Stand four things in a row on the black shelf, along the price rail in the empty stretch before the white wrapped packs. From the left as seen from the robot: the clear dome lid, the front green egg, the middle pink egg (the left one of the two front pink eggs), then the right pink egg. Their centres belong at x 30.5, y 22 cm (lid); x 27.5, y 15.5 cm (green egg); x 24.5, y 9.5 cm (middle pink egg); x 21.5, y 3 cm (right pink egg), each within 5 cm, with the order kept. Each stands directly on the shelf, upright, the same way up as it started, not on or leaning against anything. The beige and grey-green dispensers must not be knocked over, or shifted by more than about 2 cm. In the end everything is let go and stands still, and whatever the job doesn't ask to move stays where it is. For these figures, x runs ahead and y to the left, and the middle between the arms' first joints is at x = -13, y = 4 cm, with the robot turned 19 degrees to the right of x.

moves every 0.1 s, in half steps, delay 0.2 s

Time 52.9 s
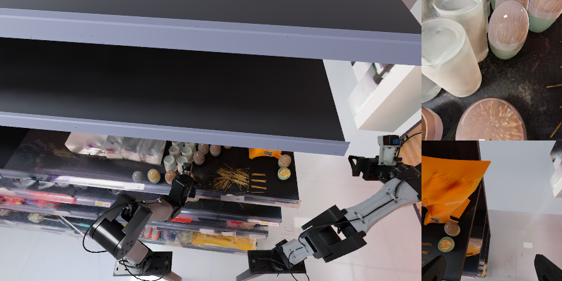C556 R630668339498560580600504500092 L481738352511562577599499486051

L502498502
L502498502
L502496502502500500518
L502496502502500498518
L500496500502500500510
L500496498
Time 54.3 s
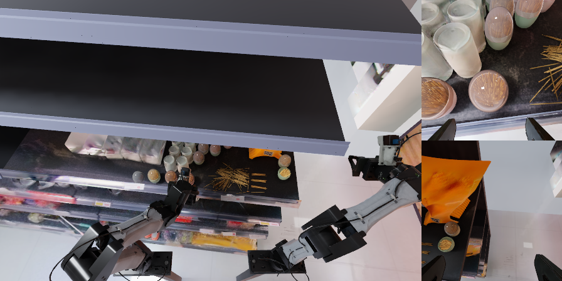C556 R630668339498560580600504500092 L479728340513565575598502482072

L491438483509490491500
L496456500509490491500
L496478504505490494500
L496486502502492496500
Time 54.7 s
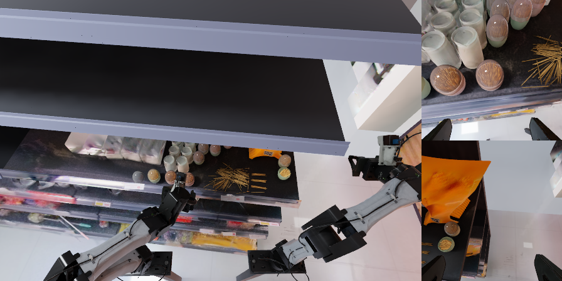C556 R630668339498560580600504500092 L477719332513564576598502482079

L498484504504494496500
L498484504504494496500
L500486504504496496500
L500490502
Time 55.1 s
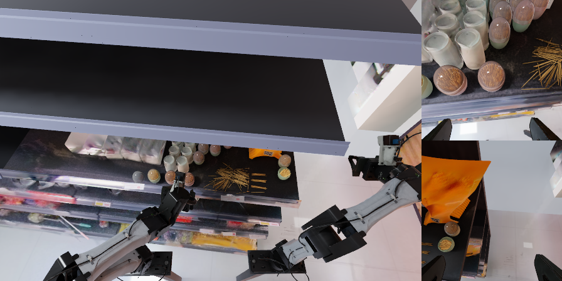C556 R630668339498560580600504500092 L477718332512563577599501484079

L500494502
hold
hold
hold
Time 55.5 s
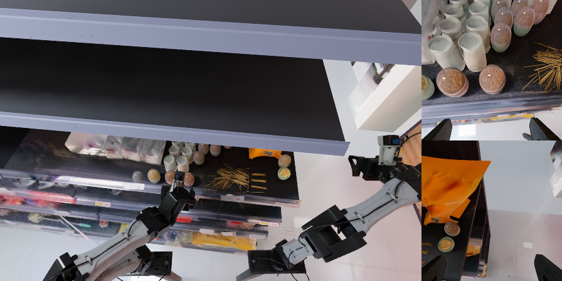C556 R630668339498560580600504500092 L477717333511562578599500486079

hold
hold
hold
hold
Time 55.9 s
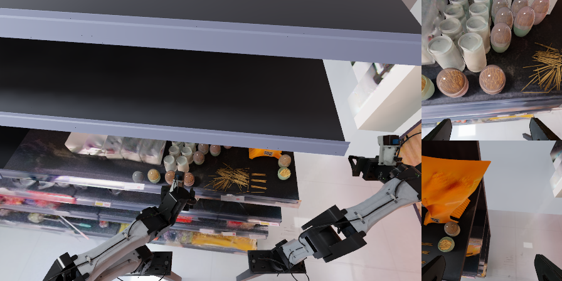C556 R630668339498560580600504500092 L477717333511562578599500486079

hold
hold
hold
hold
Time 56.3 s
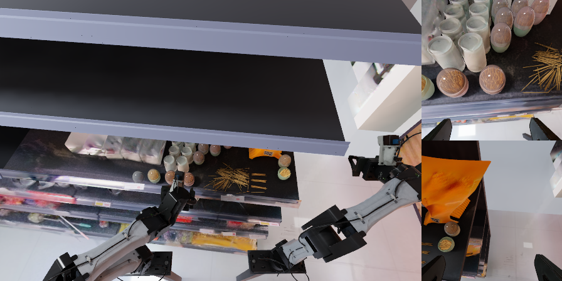C556 R630668339498560580600504500092 L477717333511562578599500486079

hold
hold
hold
hold
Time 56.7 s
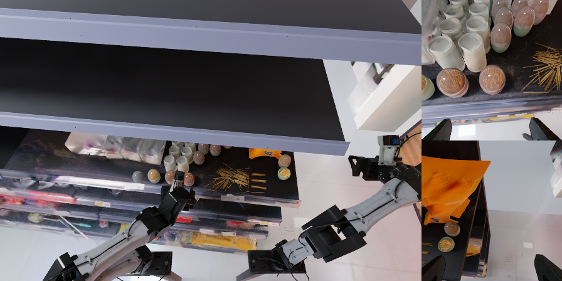C556 R630668339498560580600504500092 L477717333511562578599500486079

done
